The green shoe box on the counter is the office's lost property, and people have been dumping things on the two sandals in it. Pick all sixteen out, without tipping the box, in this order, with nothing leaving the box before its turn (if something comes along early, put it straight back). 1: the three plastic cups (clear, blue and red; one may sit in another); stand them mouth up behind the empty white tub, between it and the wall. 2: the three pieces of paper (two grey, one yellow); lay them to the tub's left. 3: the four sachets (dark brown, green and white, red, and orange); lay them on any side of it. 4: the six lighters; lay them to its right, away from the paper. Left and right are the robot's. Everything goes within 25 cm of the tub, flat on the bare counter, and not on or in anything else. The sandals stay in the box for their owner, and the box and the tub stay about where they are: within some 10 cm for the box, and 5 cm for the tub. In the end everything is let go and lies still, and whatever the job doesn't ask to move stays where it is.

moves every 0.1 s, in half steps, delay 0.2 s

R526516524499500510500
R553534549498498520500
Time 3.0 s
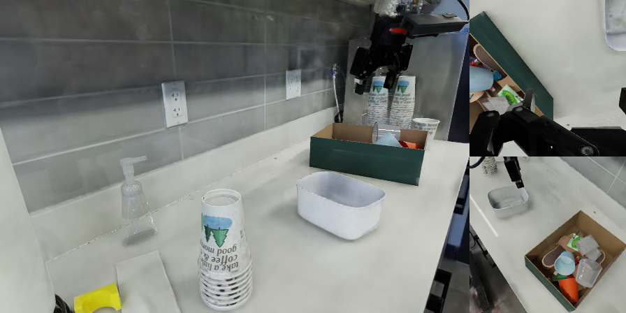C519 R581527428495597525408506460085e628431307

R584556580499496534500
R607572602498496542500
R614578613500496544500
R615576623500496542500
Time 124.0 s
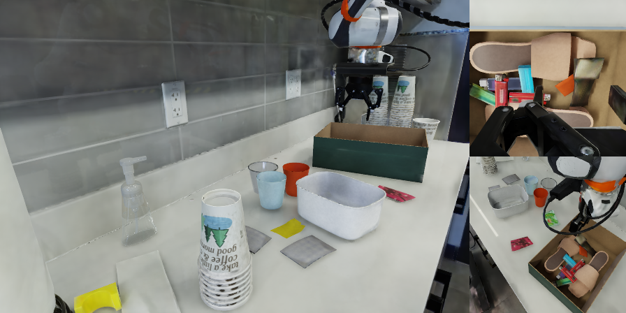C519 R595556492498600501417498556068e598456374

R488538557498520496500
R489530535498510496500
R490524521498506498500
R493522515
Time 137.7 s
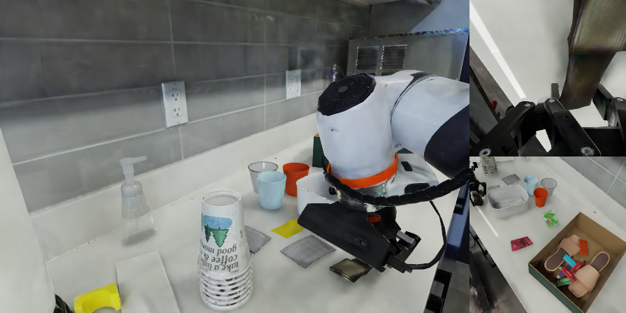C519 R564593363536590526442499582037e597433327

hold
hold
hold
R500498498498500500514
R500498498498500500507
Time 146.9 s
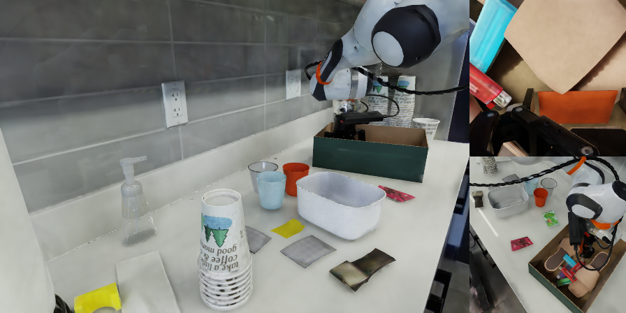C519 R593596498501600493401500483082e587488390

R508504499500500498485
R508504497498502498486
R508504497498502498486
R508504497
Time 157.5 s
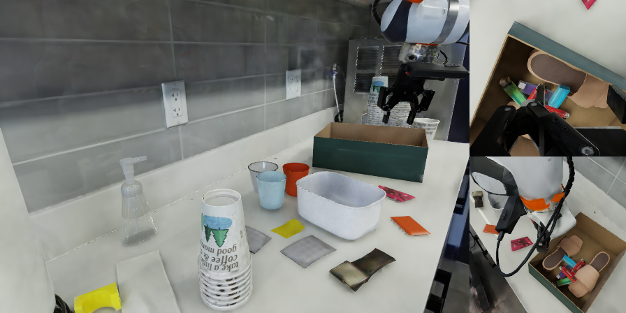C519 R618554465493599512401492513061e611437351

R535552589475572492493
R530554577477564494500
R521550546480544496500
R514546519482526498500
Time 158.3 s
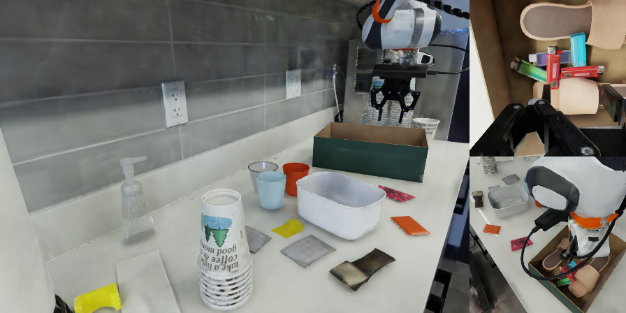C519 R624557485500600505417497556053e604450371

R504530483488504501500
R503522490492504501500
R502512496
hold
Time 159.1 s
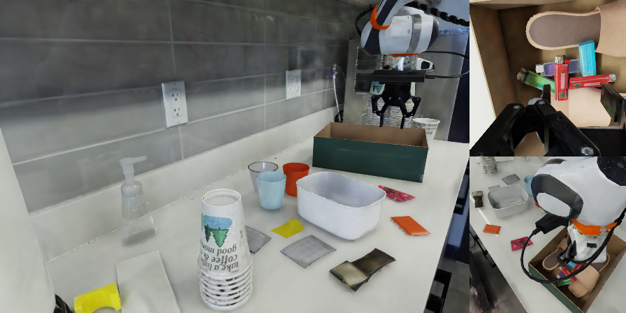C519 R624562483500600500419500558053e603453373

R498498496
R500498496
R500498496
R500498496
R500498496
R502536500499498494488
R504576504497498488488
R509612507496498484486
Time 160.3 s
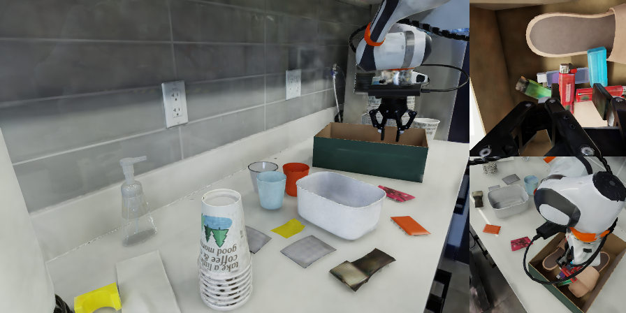C519 R625577481505600496419506558036e601458378

R510532515
R506510518
R502500518
R502502516
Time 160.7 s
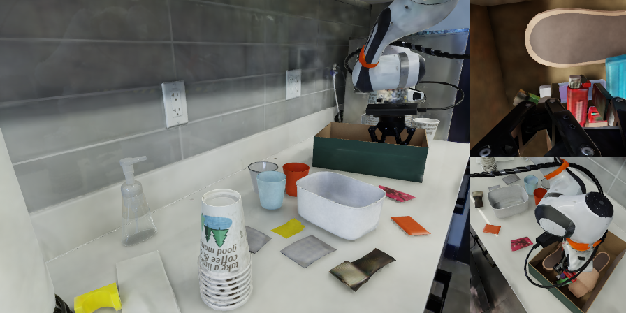C519 R626586481507600495419509558036e599463381

R502502516
R501504512
R501504508
R501506506
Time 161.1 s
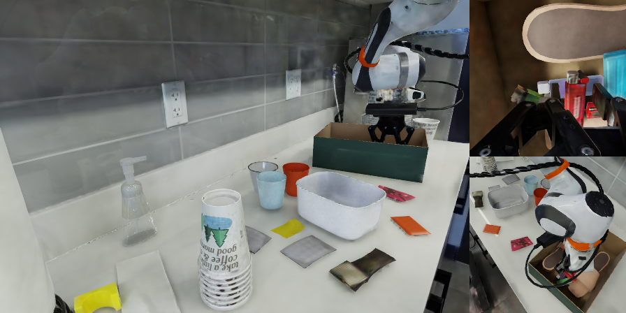C519 R626585482508600497419508558036e599463381

R500506504
R502504502
hold
hold
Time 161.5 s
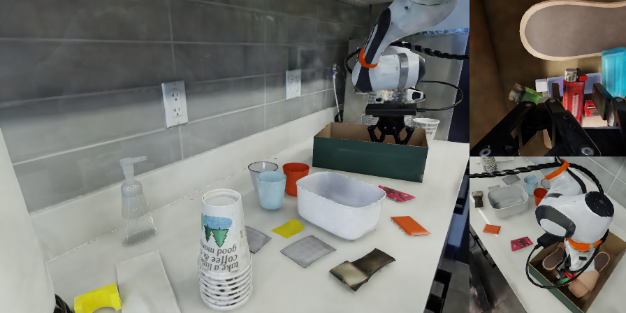C519 R626586483508600498419508558036e599464382

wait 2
R500508500
R502518498
R502526498
R502528500
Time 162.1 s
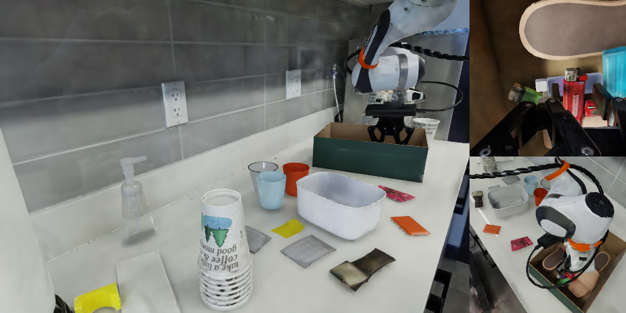C519 R626586483508600498419508558036e599464382

R502520500
R500512500
hold
hold
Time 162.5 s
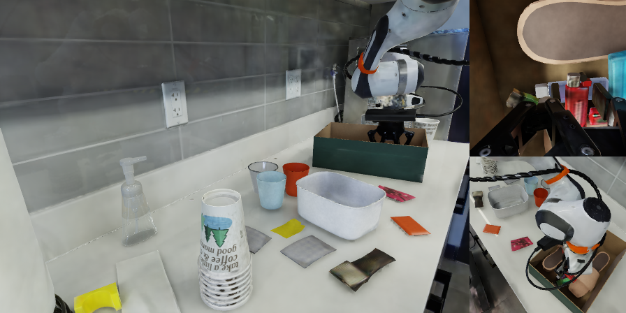C519 R626590483508600497419508558036e599466383

hold
R500502500500498502464
R500502500500498502464
R500502498500498502467
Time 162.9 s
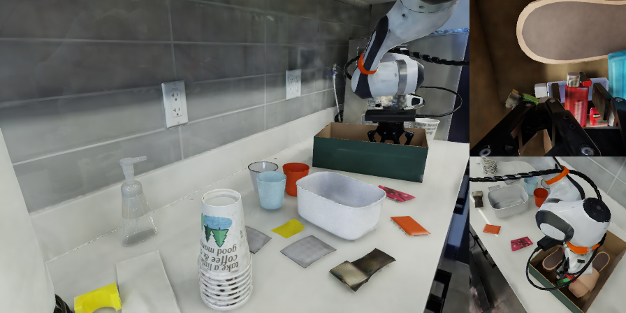C519 R626590483508600498419508558029e599466383

R502502496498498500477
R502502496498498500477
R502502496498498500477
R502502496
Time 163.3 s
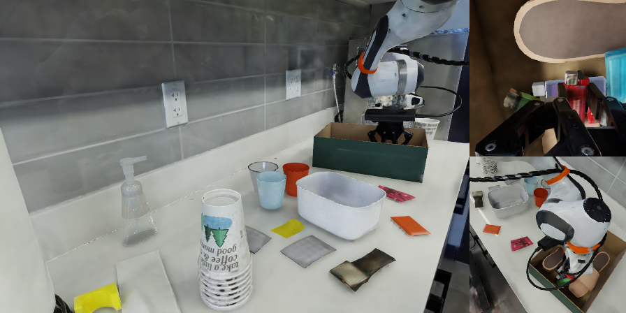C519 R626590483507600498419507558023e599466383

R502502496
R502502496
R502502496
R502486496
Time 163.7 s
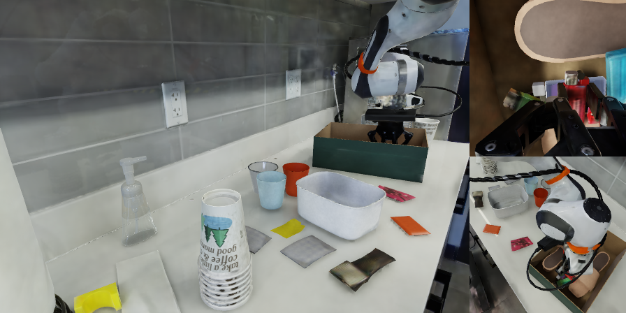C519 R626589483507600498419507558023e599465383

R500468496
R500434496
R500398496
R498360496
R495336494
R493348489
R493372487
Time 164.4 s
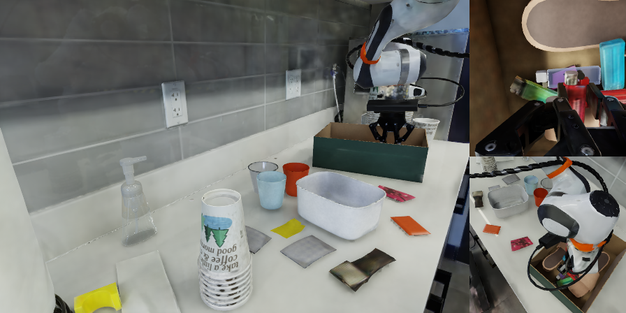C519 R627577485507600498418507557023e600462380

R494416484
R497452486500504496490
R499474488499504494490
R499482488497504494490
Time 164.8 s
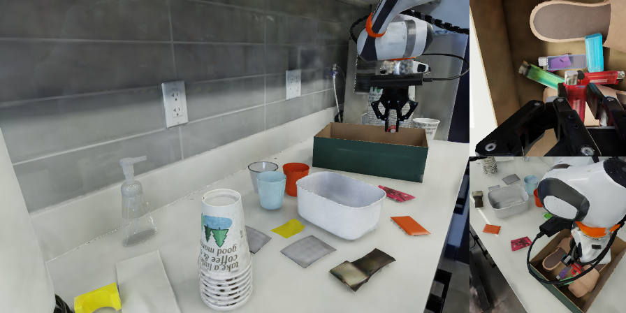C519 R626564485505600498417505556023e602456376

R499482488497504494490
R499482488499506494490
R499482492500504496490
R497484492
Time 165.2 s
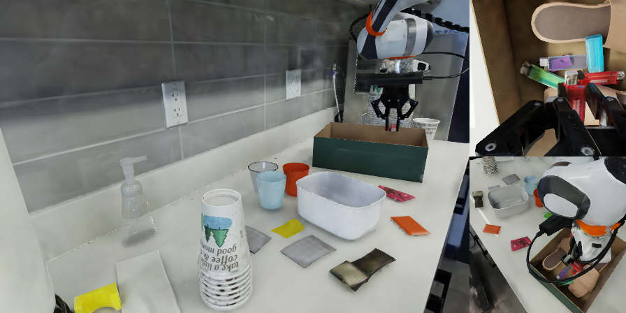C519 R626563484507600498418507557023e601455375

R499488492
R501492494
R501498494
hold
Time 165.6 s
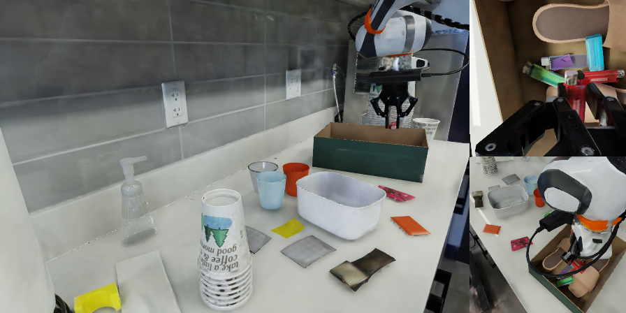C519 R626561483508600497419508557023e601455374

hold
hold
R498502504
R498500504
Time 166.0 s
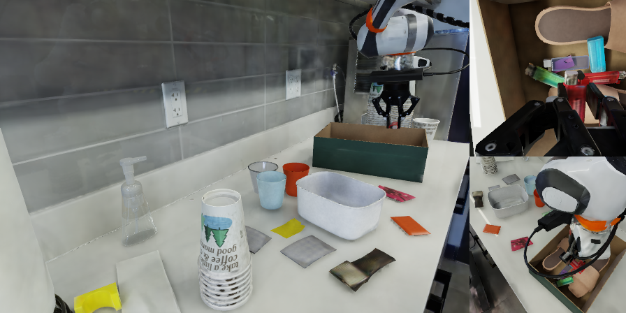C519 R626561482507600497419508558023e601454373

R498500504
R498500504
R500500504
R500500504
R500500504
R487480491502506500490
R472458477502512500490
R436464440504530502490
R404478403504544504490
R383494373504554504490
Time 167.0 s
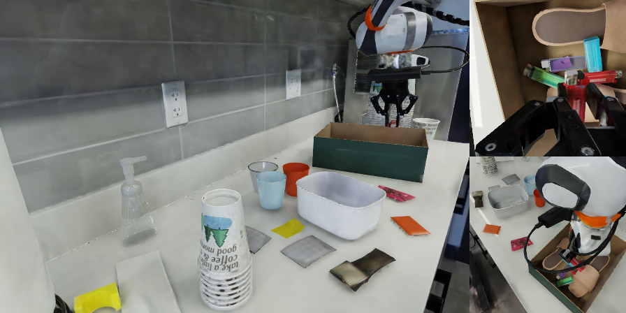C519 R623558482508600498422507562023e600451370

R376506361507560505490
R377512357509560505490
R383512357509558507490
R392526364509550507490
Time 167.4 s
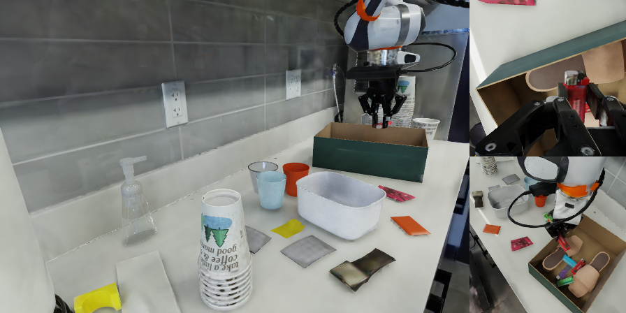C519 R601558463507600498444505583023e598442356

R399540373507542507490
R441586415505532506490
R480624456505522506490
R509642491504518504490
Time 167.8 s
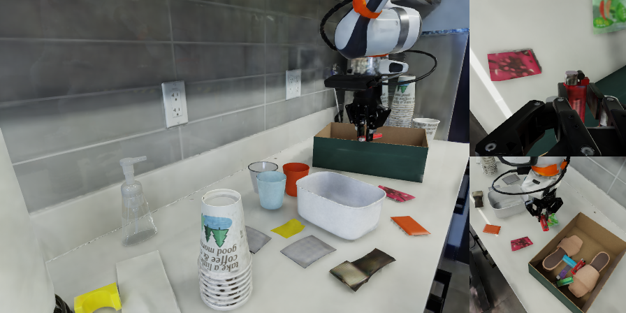C519 R585566445504600500461502592023e598438349

R521648512504514500490
R524630522502510498490
R521612526502506498490e451560575
R515582527
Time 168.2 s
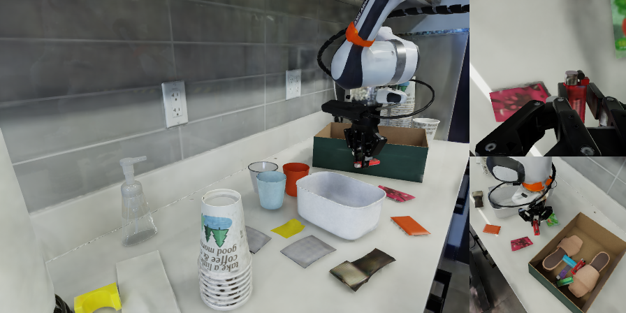C519 R586583442503600501466500594023e593441352

R509558529
R505534528
R505520526
R504512524
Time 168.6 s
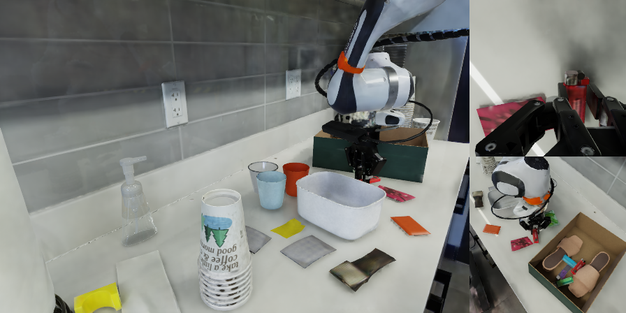C519 R587593443504600500467501594023e589446359

R504510522
R506510520
R506510518
R506510516
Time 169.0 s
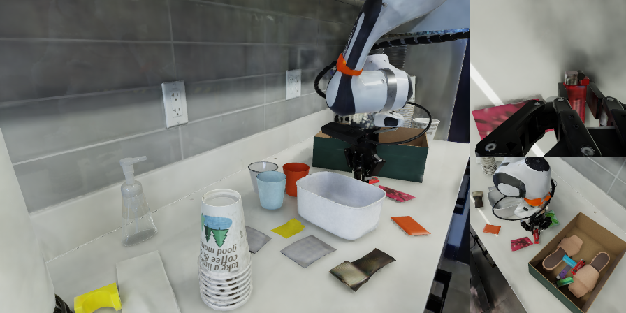C519 R587593444503600501467500595023e588447360

R505508512
R501506508
R498502502
hold
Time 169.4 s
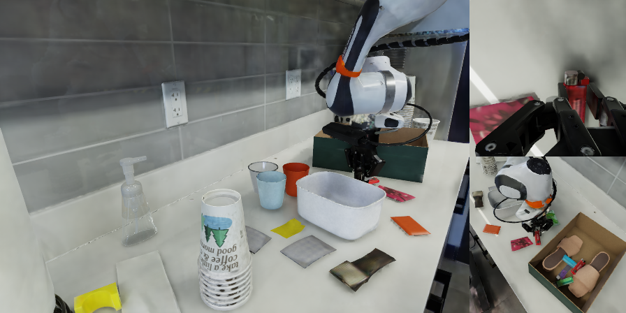C519 R588595446503600501468500595023e588448361

hold
hold
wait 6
R500498498500500500514
R500498498500500500507
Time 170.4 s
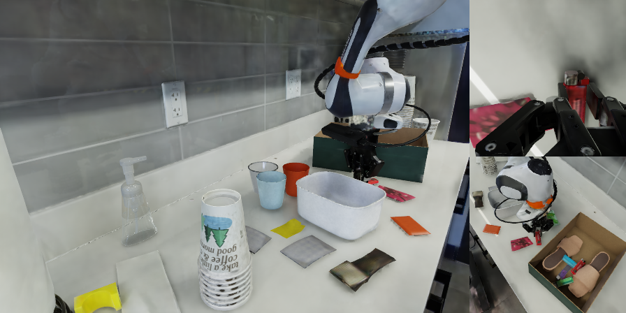C519 R588595446503600501468500595023e587449361

R500498498500500500507
hold
hold
hold
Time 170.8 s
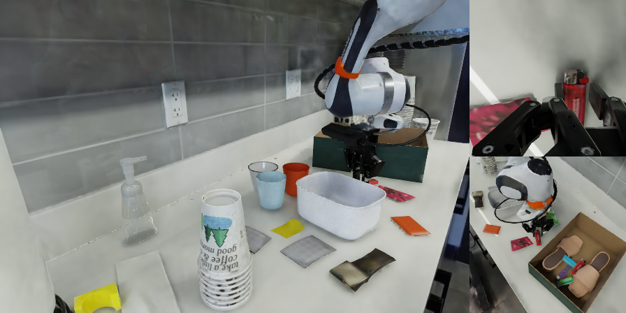C519 R588595446503600501468500595030e587449361

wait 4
R502470498
R502440496
R502390496
R503352492
R522342504496512498500
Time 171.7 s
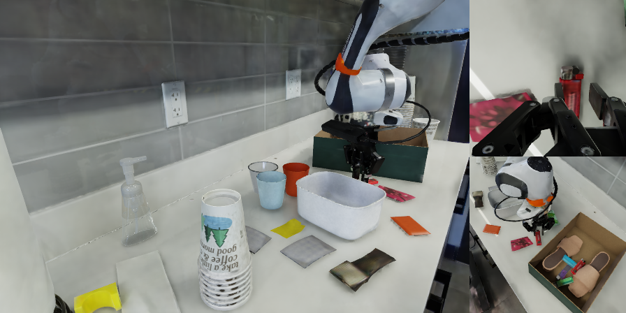C519 R588589448504600503467498594030e590446358

R542346514495522494500
R578378541497540486500
R603406564498556478500
R623442586499562474500
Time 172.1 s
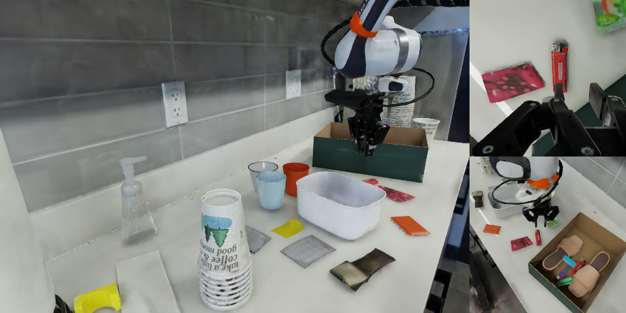C519 R594565451505600502478499598030e597439350

R633466602499562470500
R633488607497564466516
R629504608496568464516
R621516609496568464528
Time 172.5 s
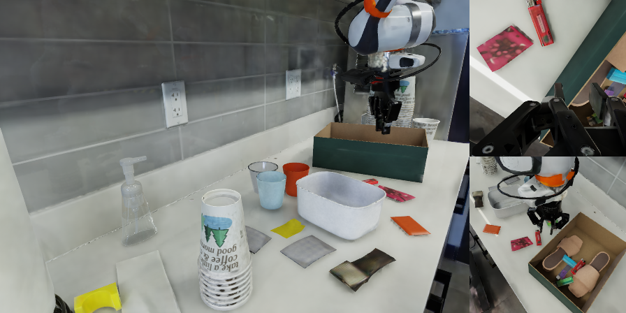C519 R610557461513599500506499600033e598440353

R613522609496568464519
R596524597495558468519
R579524585495546472510
R546522560496530480507
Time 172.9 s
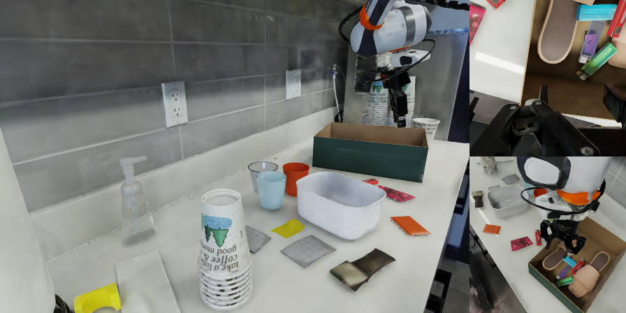C519 R629558474525596493540496591064e592451366

R522518540497516486500
R507512525495508492500
R500508516495506494500
R499506512496506496500
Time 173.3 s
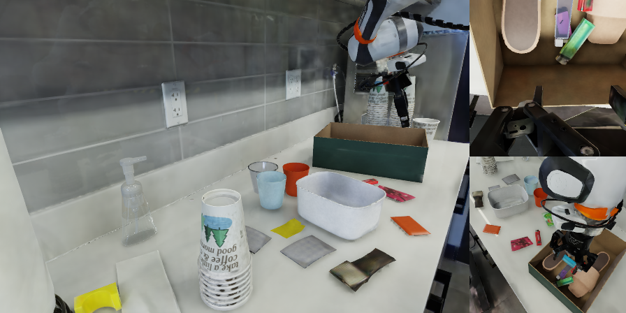C519 R634559479530595490547494588068e590458373

R501506510498504496500
R503508510
R503508508
R502506504
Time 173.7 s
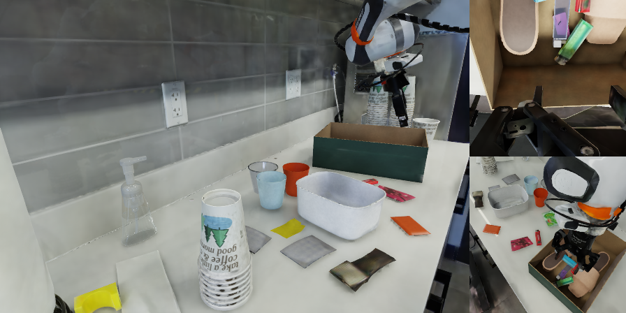C519 R634560480531594489548495587068e589460375

hold
hold
R498496498
R498496498
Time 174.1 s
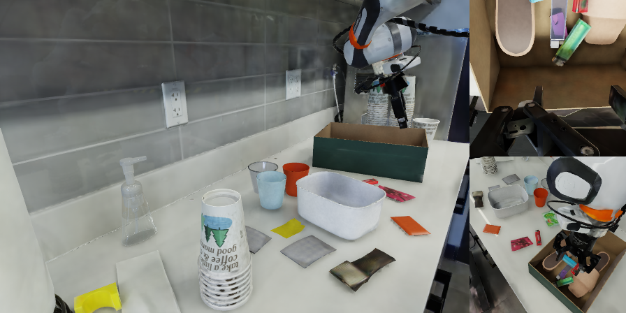C519 R634561481532594488549495587068e589462376

R498496498
R498498496
R498498496
R498498496
R498498496
R498498496
R495514513505518510489
R495530527512534517489
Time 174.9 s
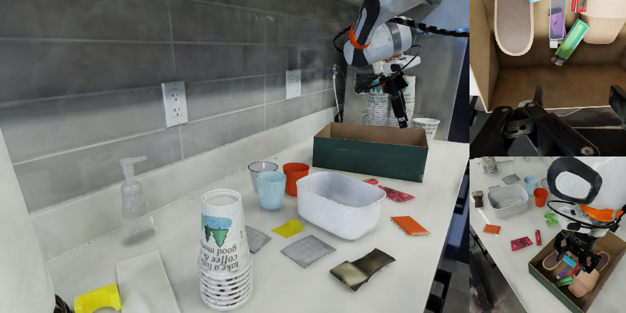C519 R634560481532594488549494587068e589462376

R496546545518548522480
R502560558520556524488
R504574562520558522479
R504582564520556520488
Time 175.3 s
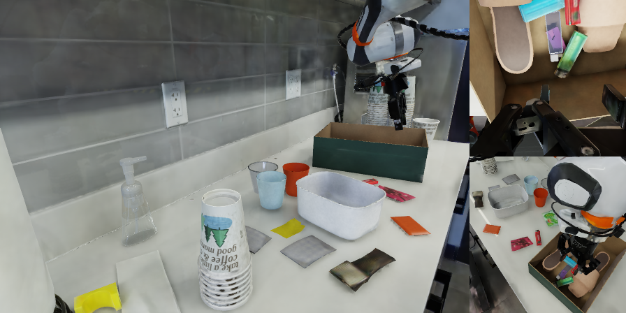C519 R632565485516598490569496572046e592464379

R507600552515538511490
R508614537510520503500
R509610525506510497500
R508598519504504496500
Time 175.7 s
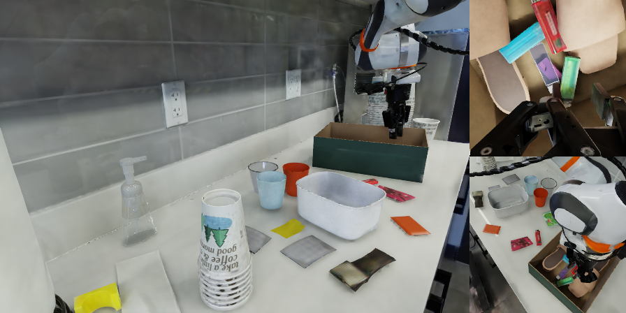C519 R632577489506600494582498557034e595470384

R508566517
R508538519
R508518519
R506510520
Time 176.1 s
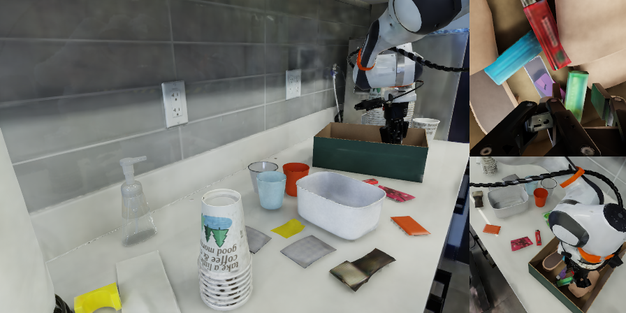C519 R633586489507599493583498556034e595474387

R506510518
R506512516
R505512512
R505512508
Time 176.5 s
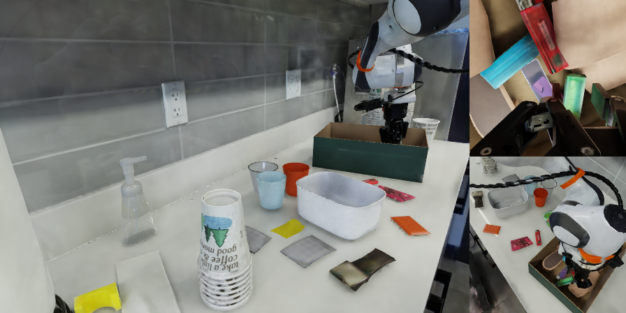C519 R633586490507600494583497556034e595475387

R503508506
R502504502
hold
hold
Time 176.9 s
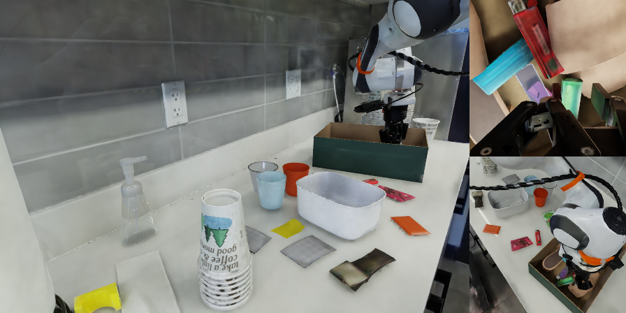C519 R634588491508600495583496556034e595476388

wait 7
R500510498
R502522498
R502528498
R502536498
R502530498
R502520500
